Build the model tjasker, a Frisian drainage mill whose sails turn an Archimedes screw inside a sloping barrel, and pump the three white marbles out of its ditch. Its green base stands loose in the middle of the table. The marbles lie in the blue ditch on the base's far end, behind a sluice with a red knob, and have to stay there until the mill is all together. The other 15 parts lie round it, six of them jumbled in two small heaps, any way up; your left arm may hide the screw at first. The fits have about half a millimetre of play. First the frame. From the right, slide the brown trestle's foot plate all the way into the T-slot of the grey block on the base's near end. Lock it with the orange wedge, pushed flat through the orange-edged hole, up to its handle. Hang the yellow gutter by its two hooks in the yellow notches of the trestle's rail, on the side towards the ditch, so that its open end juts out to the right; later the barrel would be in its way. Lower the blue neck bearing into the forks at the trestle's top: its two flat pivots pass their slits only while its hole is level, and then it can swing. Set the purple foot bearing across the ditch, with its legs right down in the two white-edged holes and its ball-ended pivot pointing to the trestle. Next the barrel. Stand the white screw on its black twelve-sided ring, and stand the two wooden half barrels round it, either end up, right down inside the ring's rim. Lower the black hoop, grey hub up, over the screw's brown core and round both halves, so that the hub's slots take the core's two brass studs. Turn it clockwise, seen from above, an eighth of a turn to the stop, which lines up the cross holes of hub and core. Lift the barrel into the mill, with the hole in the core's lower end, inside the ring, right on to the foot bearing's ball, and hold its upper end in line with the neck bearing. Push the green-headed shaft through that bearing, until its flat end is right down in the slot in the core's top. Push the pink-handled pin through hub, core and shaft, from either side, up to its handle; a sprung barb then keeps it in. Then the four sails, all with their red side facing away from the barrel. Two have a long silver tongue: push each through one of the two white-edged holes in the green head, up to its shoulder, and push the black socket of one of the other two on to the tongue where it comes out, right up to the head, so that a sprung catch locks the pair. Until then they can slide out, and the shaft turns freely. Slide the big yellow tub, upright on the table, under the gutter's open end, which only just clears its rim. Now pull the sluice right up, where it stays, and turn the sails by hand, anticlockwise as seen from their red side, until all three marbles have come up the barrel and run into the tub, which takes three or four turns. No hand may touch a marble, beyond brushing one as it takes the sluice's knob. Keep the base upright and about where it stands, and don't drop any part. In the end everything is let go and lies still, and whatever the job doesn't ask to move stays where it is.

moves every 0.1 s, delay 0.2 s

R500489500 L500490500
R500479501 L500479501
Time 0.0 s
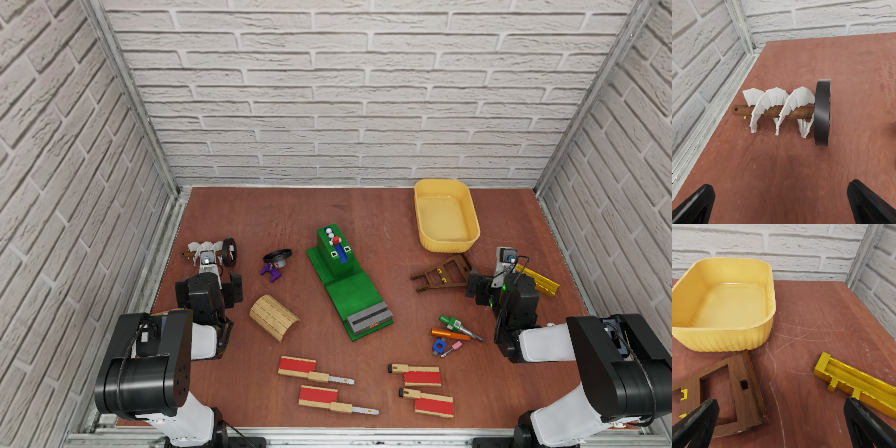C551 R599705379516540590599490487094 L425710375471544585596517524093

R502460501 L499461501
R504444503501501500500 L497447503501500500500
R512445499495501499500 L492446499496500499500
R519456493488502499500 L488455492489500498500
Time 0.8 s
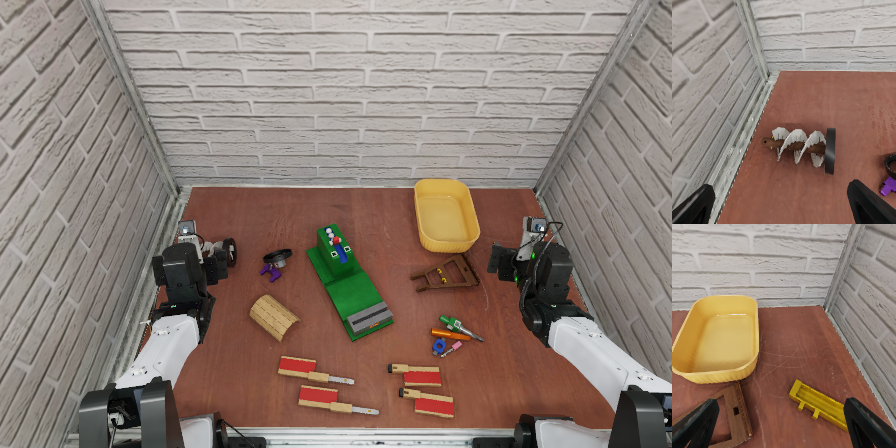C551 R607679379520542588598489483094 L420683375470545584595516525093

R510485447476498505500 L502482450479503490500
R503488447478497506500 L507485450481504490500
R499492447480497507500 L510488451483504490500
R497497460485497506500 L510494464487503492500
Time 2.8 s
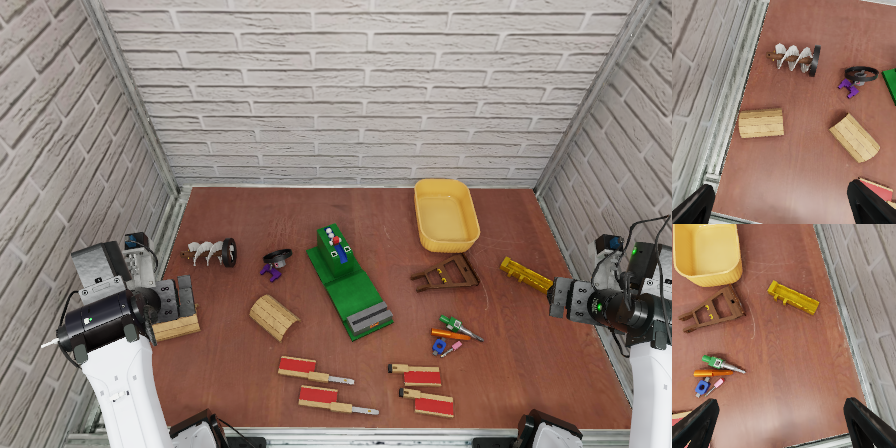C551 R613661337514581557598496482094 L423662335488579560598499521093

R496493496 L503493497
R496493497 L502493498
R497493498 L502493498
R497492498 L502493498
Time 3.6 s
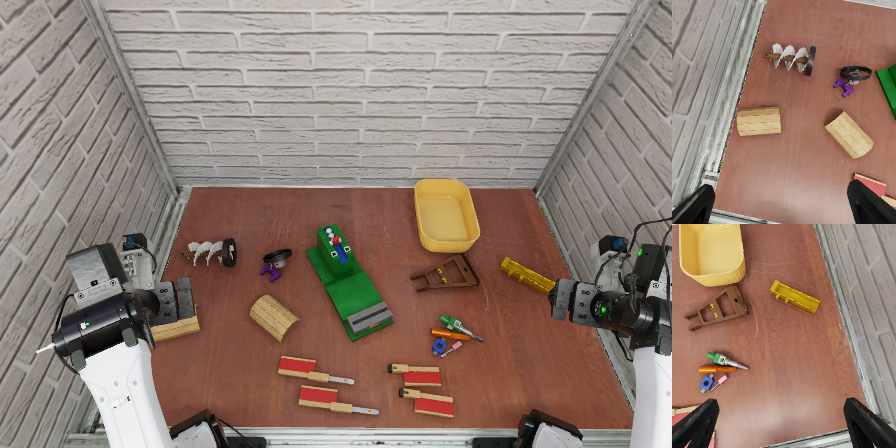C551 R612659335513581558598497482094 L424660334489579561598498520093

hold
hold
R499501506497496498477
R497502511495491497477
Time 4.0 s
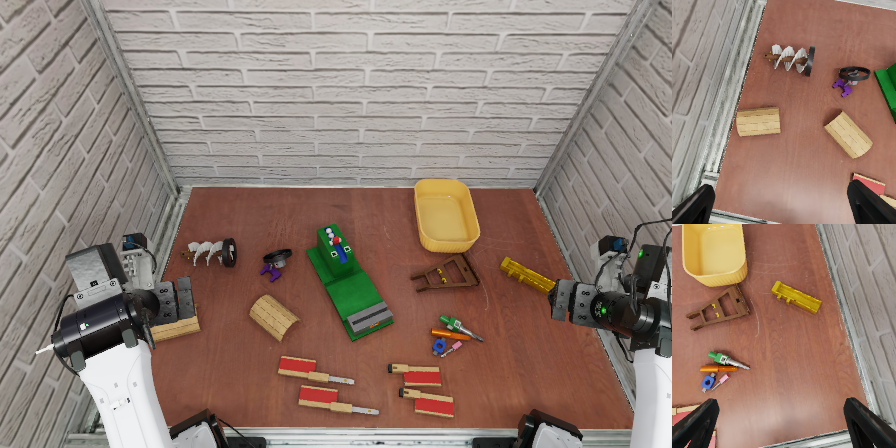C551 R612659335512581558598497483094 L424659334489579561598498520093

R495502518493486494486
R494507524490482492500
R493509527489479490500
R494509526489479488500
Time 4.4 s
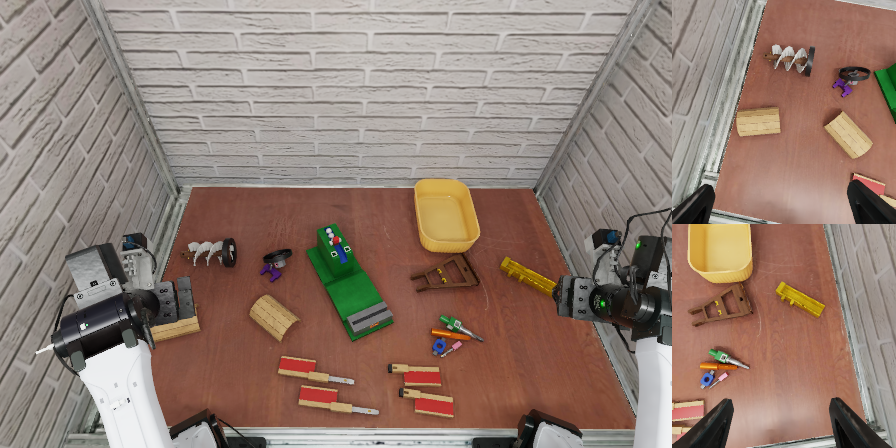C551 R611658339509582556600495492073 L424659334489579561598498520093

R493510526490478488500
R491510525491478487500
R490511525491478487500
R489513525490478487500
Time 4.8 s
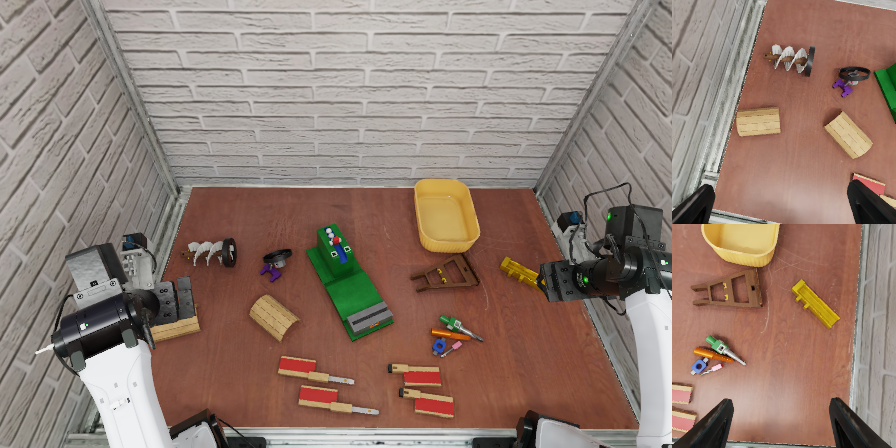C551 R608662348504588547598487516072 L424659334489579561598498520093

R488515525490478487500
R487516524490478488500
R485518523490477488500
R484519522490477488500
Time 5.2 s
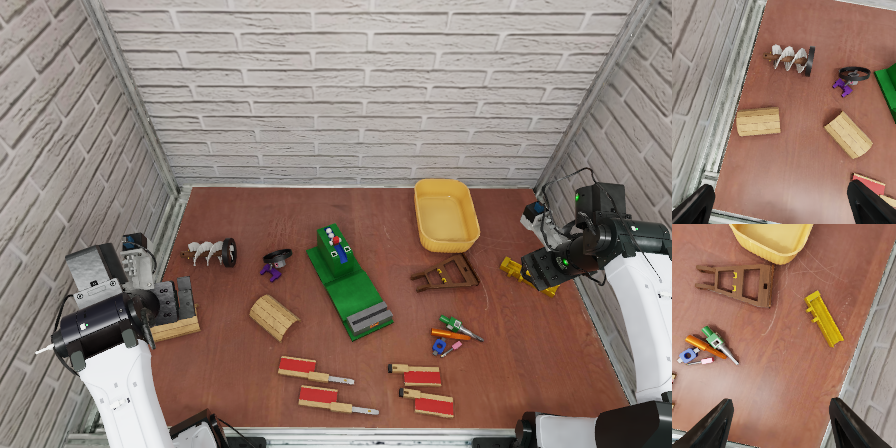C551 R603665358502592539590481540072 L424659334489579561598498520093

R482521521491477488500
R481522520491477488500
R480523519491477488500
R479523520491476488500
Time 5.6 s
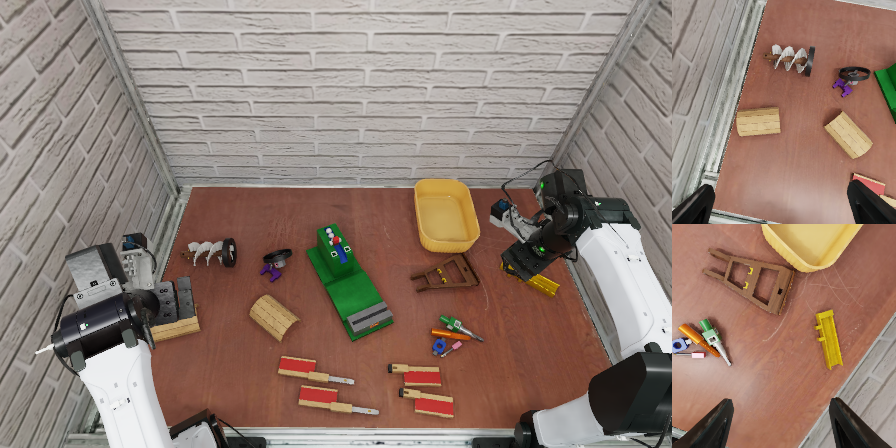C551 R597671366502595531576478561072 L424659334489579561598498520093

R478525519491476488500
R477526517491476488500
R476528515491476488500
R475528514491476488500
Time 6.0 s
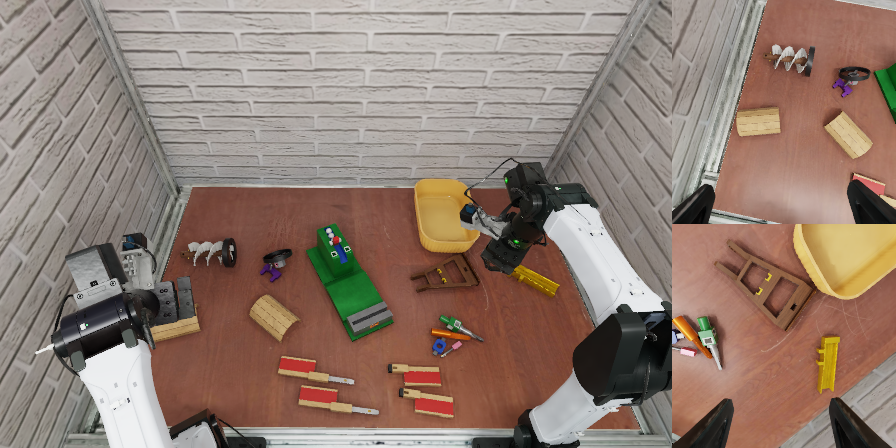C551 R589678373504597525556478580072 L424659334489579561598498520093

R475530512491476488500
R474531511491476488500
R474532509491475488500
R473532508491475488500
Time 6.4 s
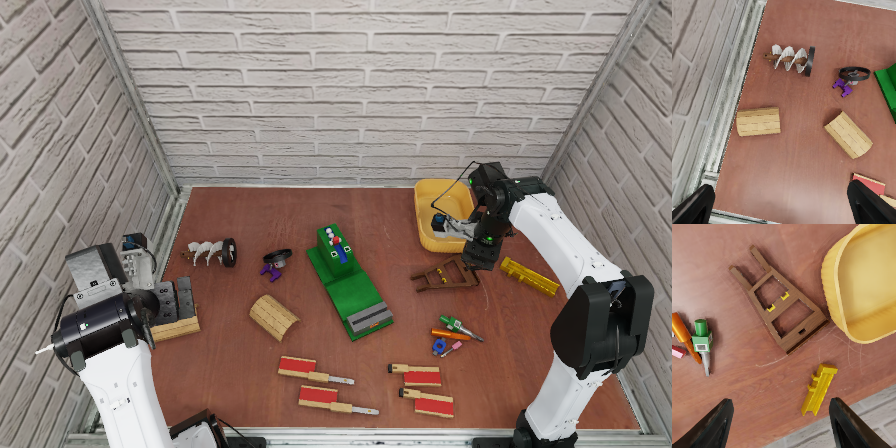C551 R580686378507598518533480592072 L424659334489579561598498520093

R472534506491475488500
R472535504491475488500
R482526500493482490500
R485524499493484491500
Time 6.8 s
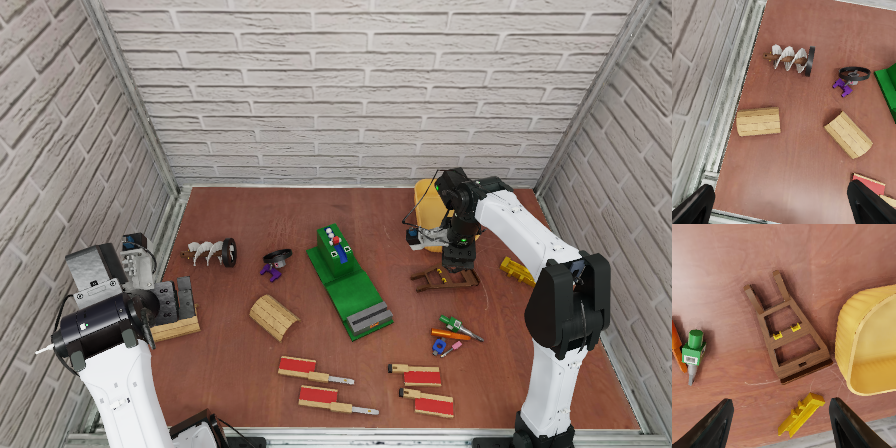C551 R570695382511599513508486599072 L424659334489579561598498520093

R487521499494485491500
R485523499494485491500
R488521495494488492500
R491520494494490492500
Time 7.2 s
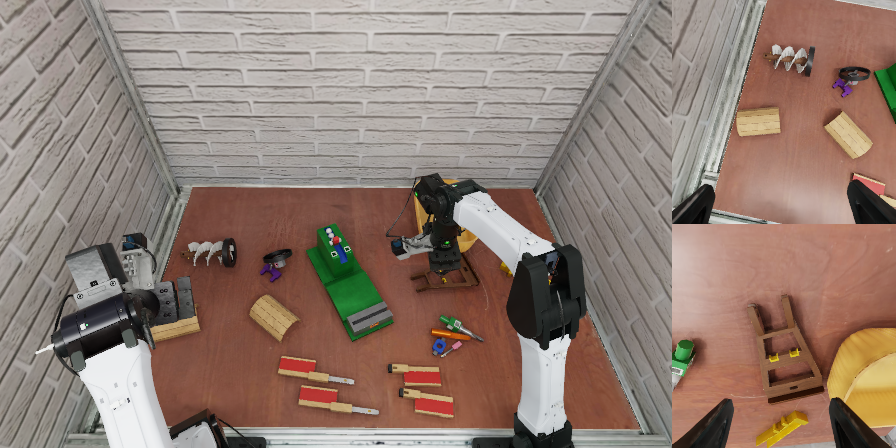C551 R564701384514598512491490599072 L424659334489579561598498520093

R493516496495491493500
R493515496495491493500
R494516494495492493500
R495516493495493493500
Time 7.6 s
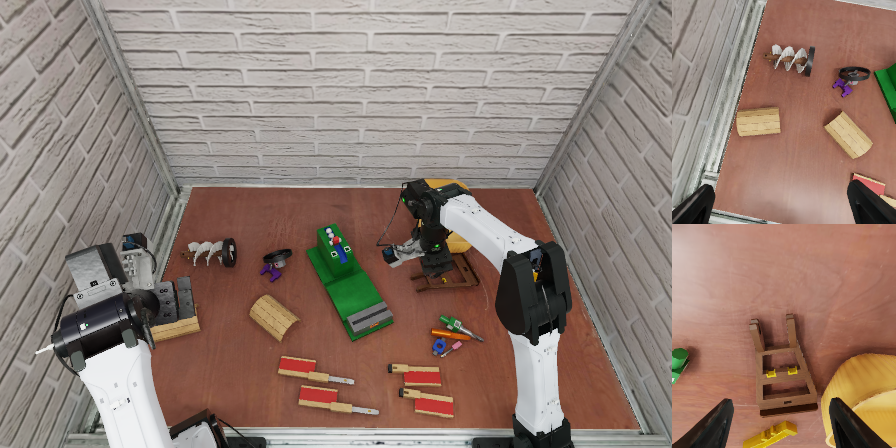C551 R560705384516598510482493598072 L424659334489579561598498520093

R497514493495494494500
R497514494495494494500
R496514494495494494500
R496514493495494494500
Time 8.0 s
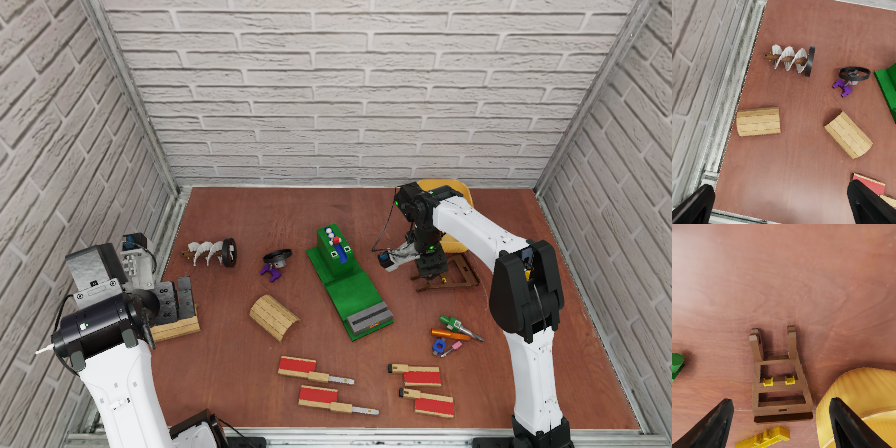C551 R558708384517598510476495597072 L424659334489579561598498520093

R498512492495495494500
R500510491496497494500
R502509492496498494500
R502509492496498495500
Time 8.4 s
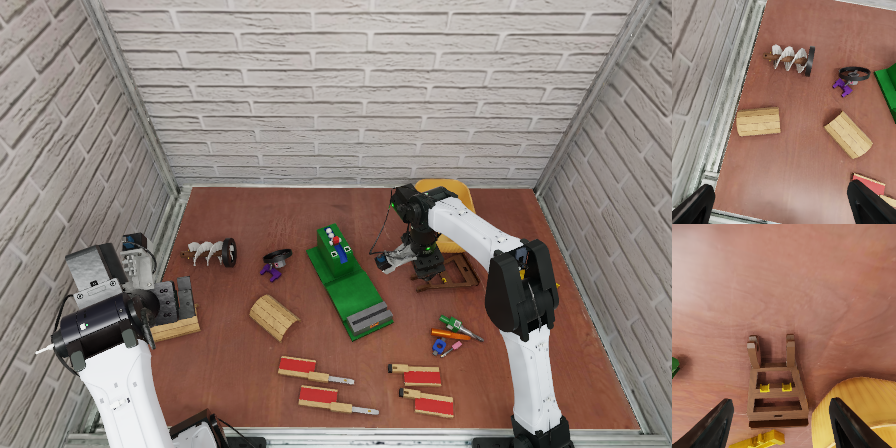C551 R556709385518598509473496596072 L424659334489579561598498520093

R502509492496498495500
R502509492496498495500
R502508492496498495500
R502506493497499496500
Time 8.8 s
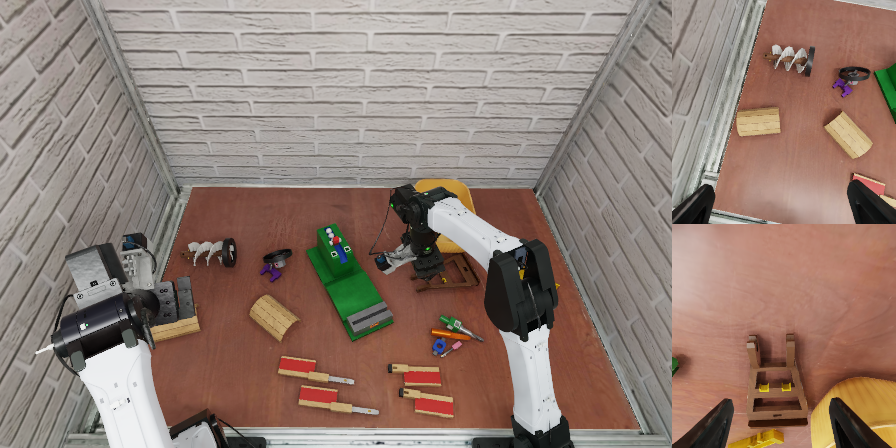C551 R556710385519598509472496596072 L424659334489579561598498520093

R502502495498499498500
R502500497
R502500498
R501500498
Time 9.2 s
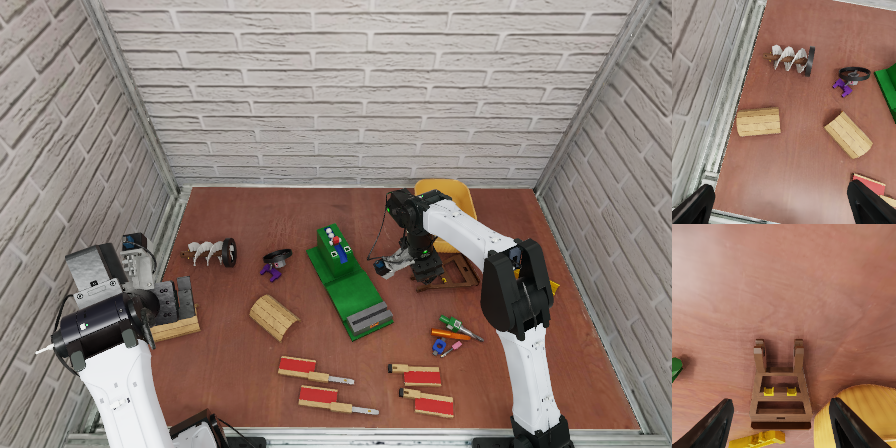C551 R556711383522597507470500595072 L424659334489579561598498520093

hold
hold
hold
hold
hold
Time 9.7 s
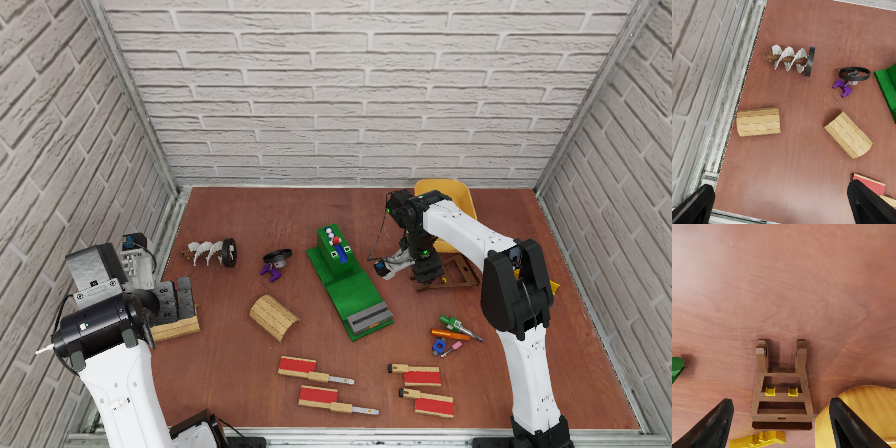C551 R557712383522597507470500595072 L424659334489579561598498520093

R503507501
R505516502501502501500
R505521503
R502519507503502502500
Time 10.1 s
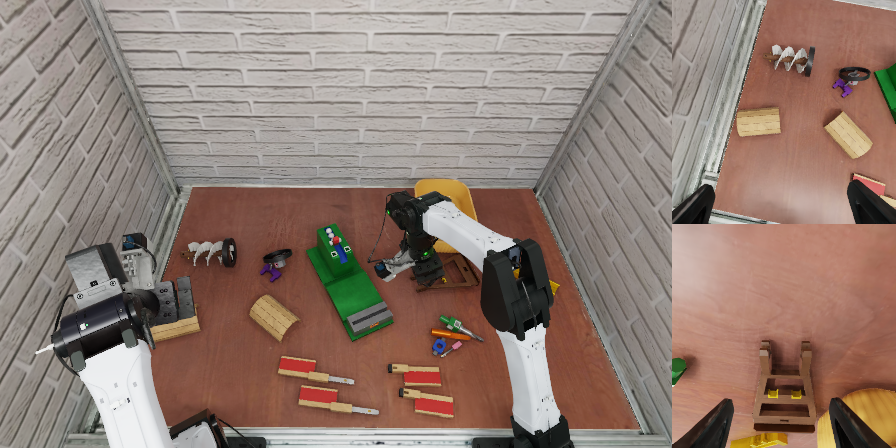C551 R557713382523597505470502595072 L424659334489579561598498520093

R501515510504502502500
R501513510504501502500
R501513509503501502500
R501512508503501502500
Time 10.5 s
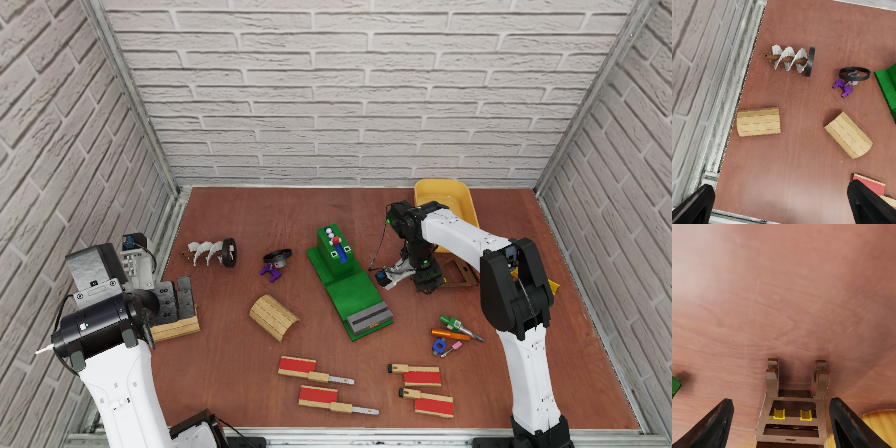C551 R558719380523597504470503595072 L424659334489579561598498520093

R501511509503501502500
R502512508
R501511508
R501511507
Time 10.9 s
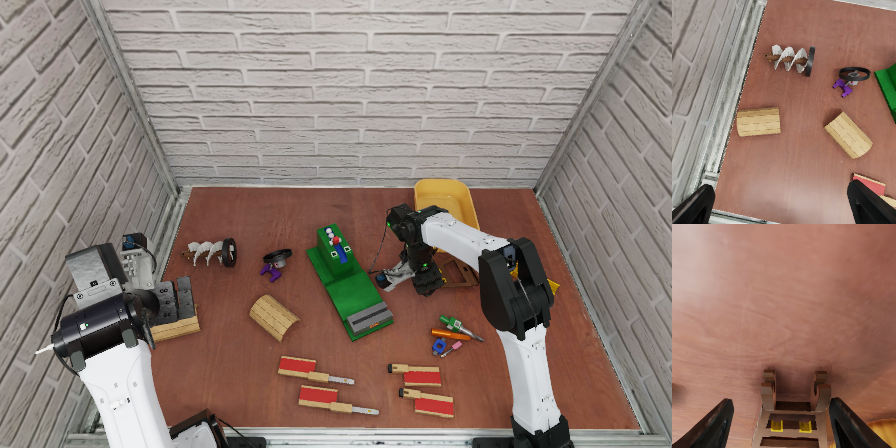C551 R558722381523597506470502595072 L424659334489579561598498520093

R501510506
R502510505
R502509505
R502508505
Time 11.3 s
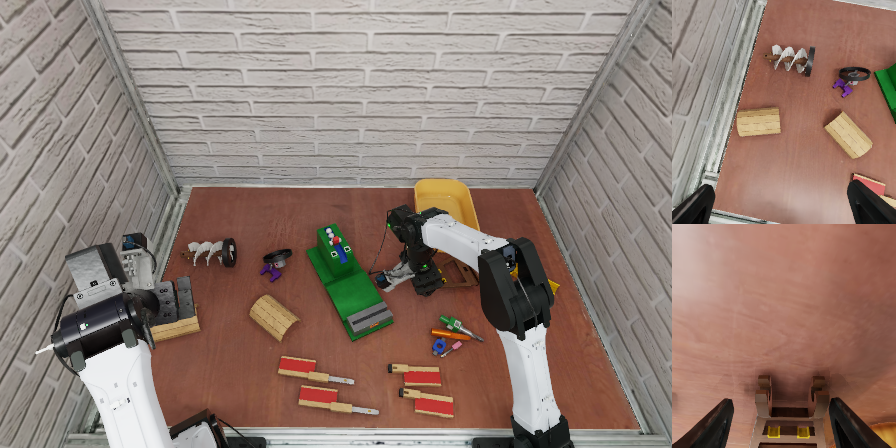C551 R558723381522597507470500595072 L424659334489579561598498520093

R502507505
R502507504
R502506504
R501504503
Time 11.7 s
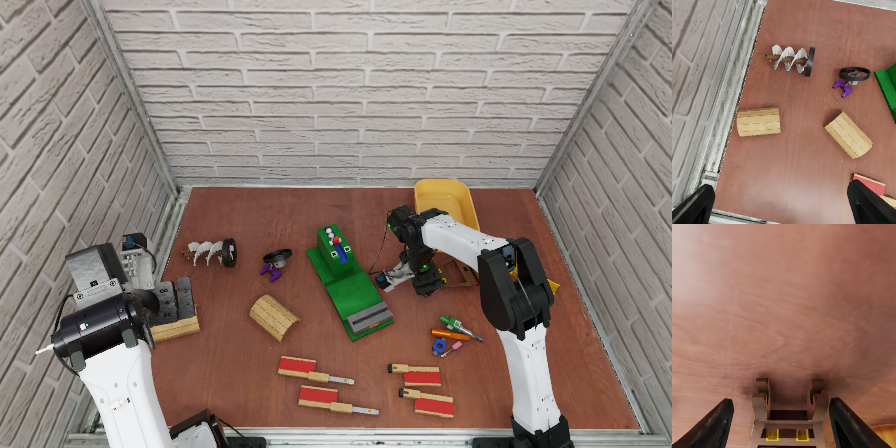C551 R558724382522597507470500595072 L424659334489579561598498520093

hold
hold
hold
hold
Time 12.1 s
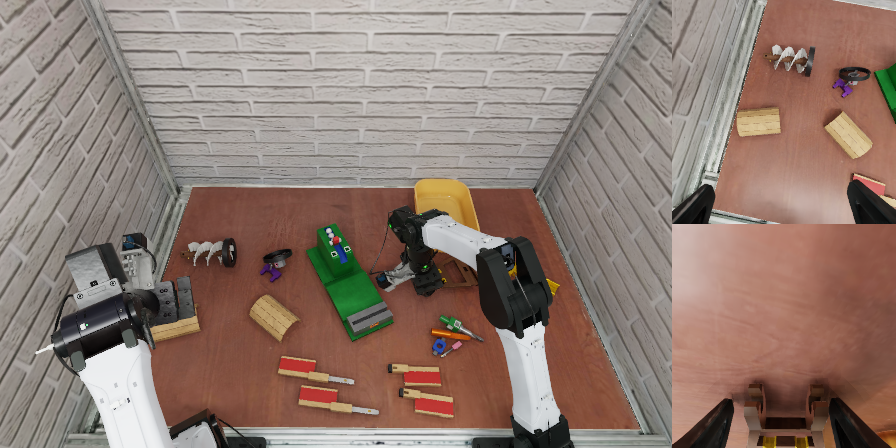C551 R559725382522597507471500596072 L424659334489579561598498520093

hold
R500499500500500500460
R500499500500500500460
R500499500500500500460
R500499500500501500460
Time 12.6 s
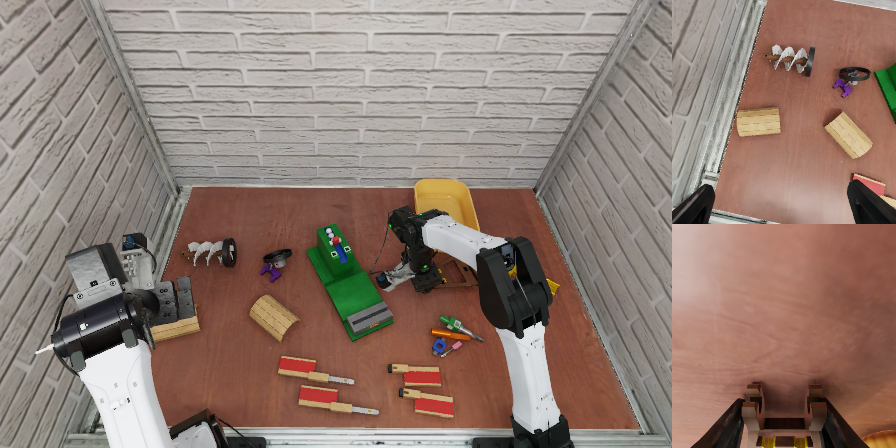C551 R559725383522597507471500596051 L424659334489579561598498520093

R500499500500501500460
R500499500500501500460
hold
hold
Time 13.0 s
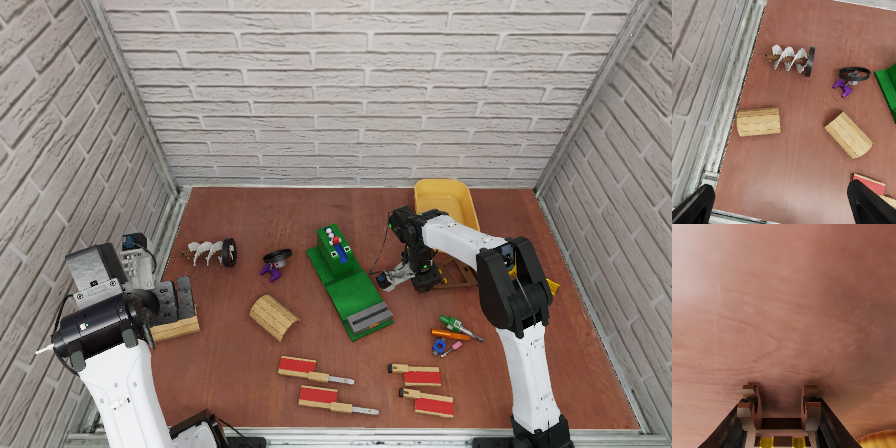C551 R559725383522597507471500596048 L424659334489579561598498520093

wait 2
R500493500 L499503510500501503500
R499488500 L499506521500503505500
R499480500 L500510533500504508500
R500476500501502500490 L499515540500503509500
R500474499 L498519542500501509500
R500474502504505503490 L500517542502500509500
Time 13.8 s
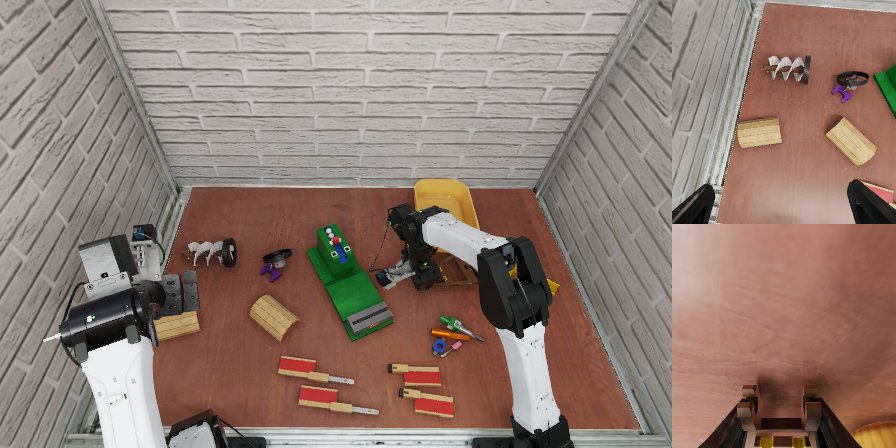C551 R559723383522597507471500596048 L426659340488577563599504514093

R500474505508509505490 L503515542505500510500
R500474507511511506490 L506513542506500510500
R499472509513513508490 L511512541507500510500
R498473511515514509490 L514513541507499510500
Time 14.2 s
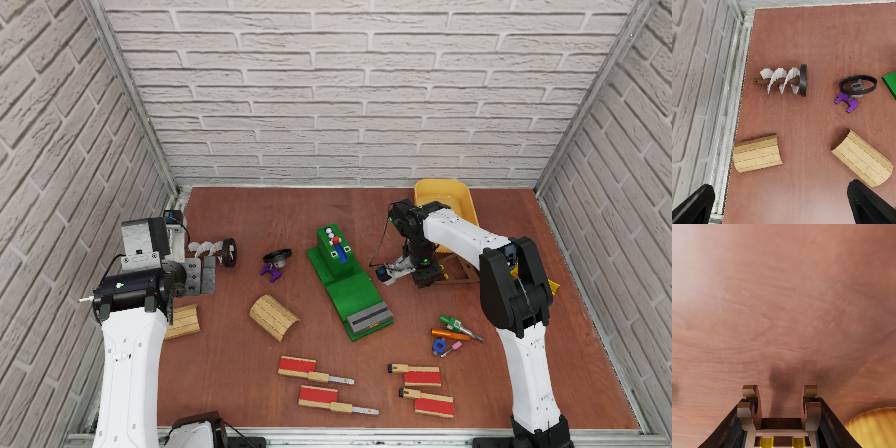C551 R559720383522597507476499597048 L428665353485576563599512508093

R497476513515514509490 L517514539508499509500
R497478514515514510490 L519513536509498508500
R496478515516514510490 L522513533509498508500
R496477515516514511490 L524512531510498507500
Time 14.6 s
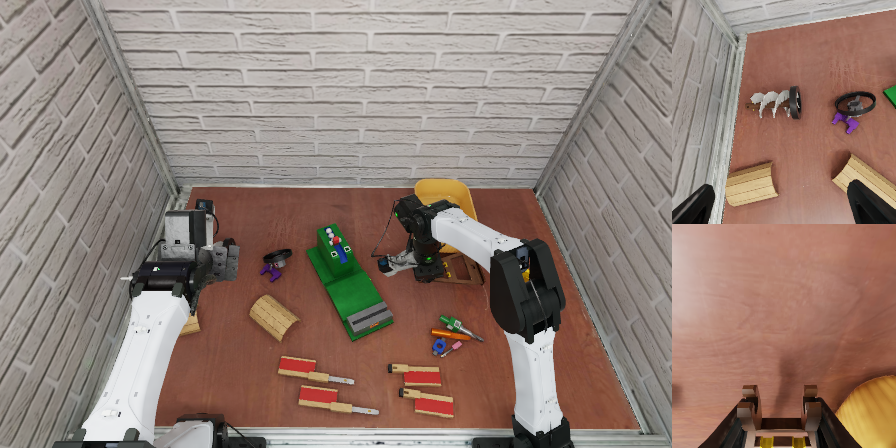C551 R559716385518597513488489599048 L435669365482571569598521504093

R495475516516514511490 L527512528510498506500
R495473517517514512490 L528512524510498506500
R496473517517514512490 L530512522511498505500
R496473516517513512490 L532512518511498504500
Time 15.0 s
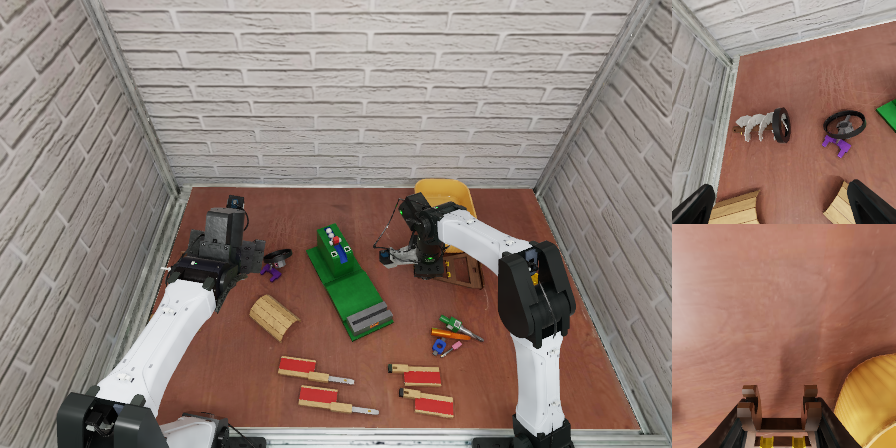C551 R560714387515597520502480598048 L446673374480563575596528502093

R496472516517513513490 L533513514511498504500
R496472517517513513490 L534512512511498503500
R496471517517513513490 L535512507512498502500
R495470518517514514490 L535512504512497501500
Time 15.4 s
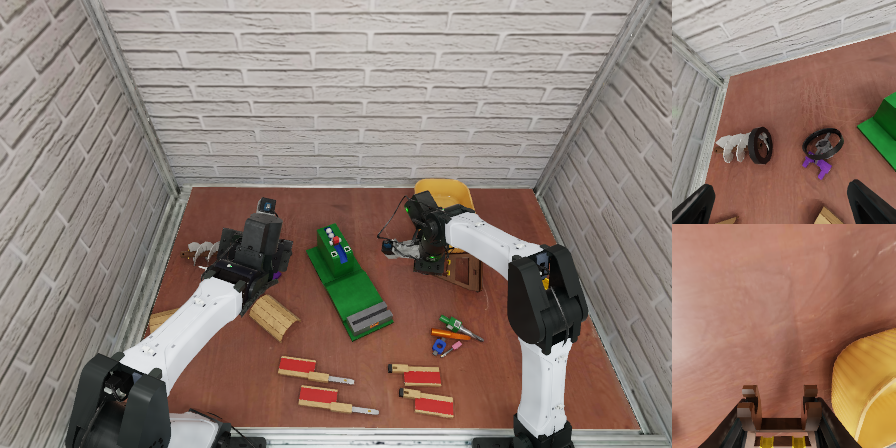C551 R560711389511595528516471594048 L459677380481555581595532501093

R495469517517513514490 L534512501512497501500
R496468517517513514490 L534511497512497500500
R496467517517513515490 L533511493512497499500
R496467517517513515490 L532511491512497499500
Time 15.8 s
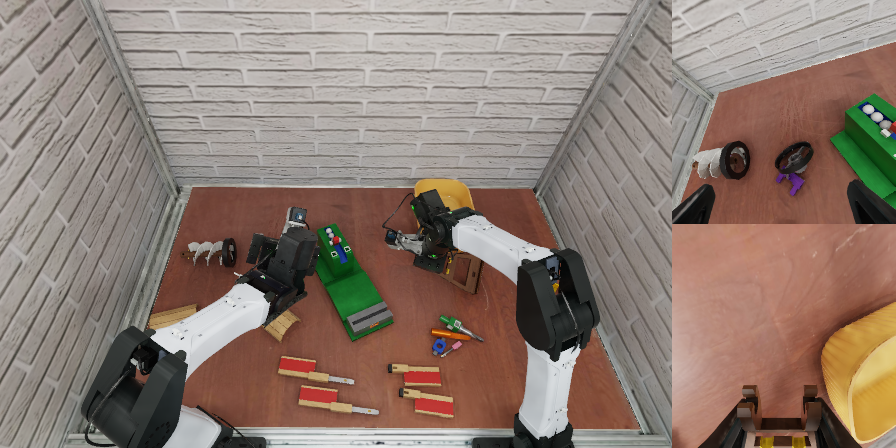C551 R560708391507593535531464588048 L474680381483546587594534501093

R496466516518512515490 L531512487512497498500
R496465516518512515490 L530513484512497498500
R497464516518512516490 L529512481511497497500
R497463517518512516490 L527512478511498496500
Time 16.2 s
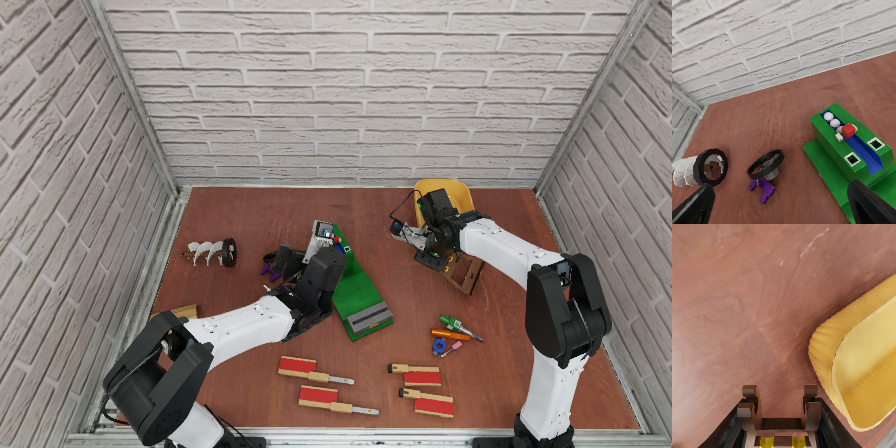C551 R561705393503590543545461580048 L487684377486537592595533501093

R497462517519512517490 L525513476510498495500
R497462516518512516490 L523514474510498495500
R496461516519511517490 L521517472507500496500
R497459516519511517490 L519520470506501496500
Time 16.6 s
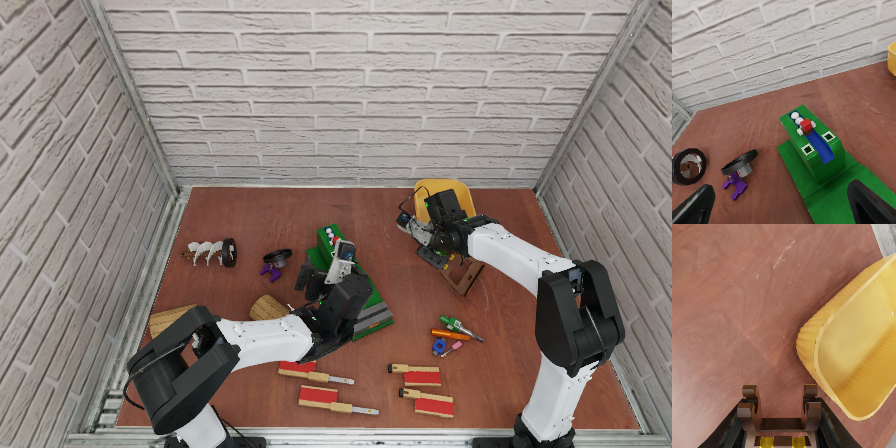C551 R562701394500587550558459570048 L499687370490528596596529501093

R498459515519511518490 L516521470504502496500
R498457515519511518490 L515525469502504496500
R498456514519510518490 L514527469500506497500
R497456514519510518490 L513529469499507498500
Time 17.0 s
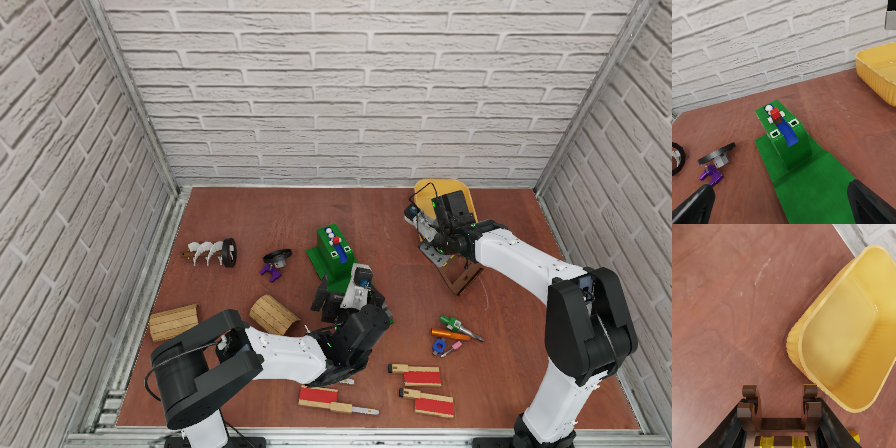C551 R563698396497582557570461560048 L509691361498523597597525497093

R498455513520510519490 L511530467497508498500
R498454513520510519490 L510531466497509499500
R499454512520509519490 L509531465496509499500
R499452512520509519490 L508533464496510499500
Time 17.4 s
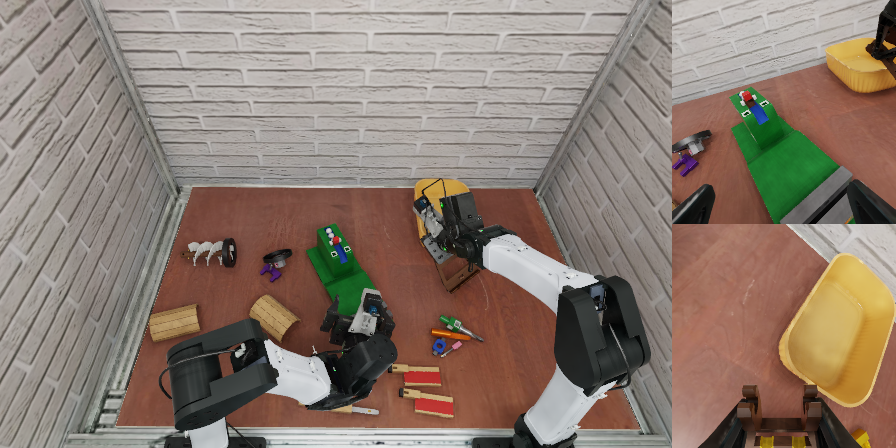C551 R564693396494576565580465549048 L515698351509524597597521486093

R499451511520508519490 L506533463495510499500
R499450510520508519490 L505533463495511499500
R500447508522509522490 L504532463495511499500
R502444507523510524490 L502532462495512500500
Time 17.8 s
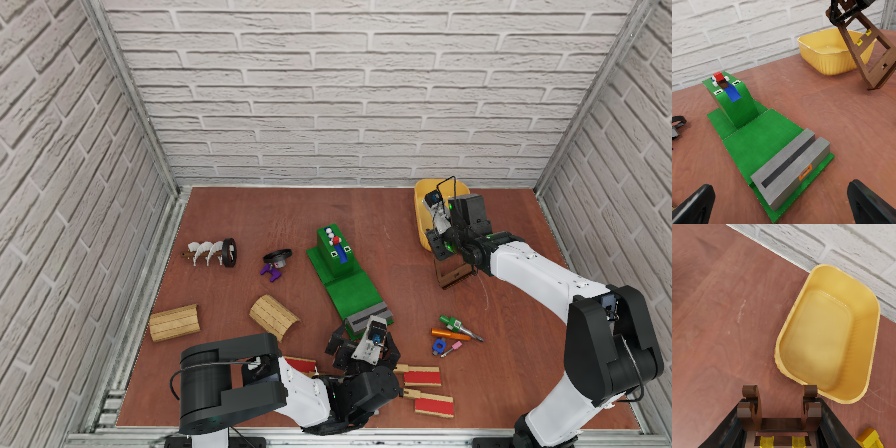C551 R565689397491570571588473538048 L519705339521526594595519474093

R501449507521507520490 L499525473496508500500
R501446507522507521490 L497519481497506500500
R501444505523507523490 L496515487497504500500
R503441501524508526490 L494514490498503502500
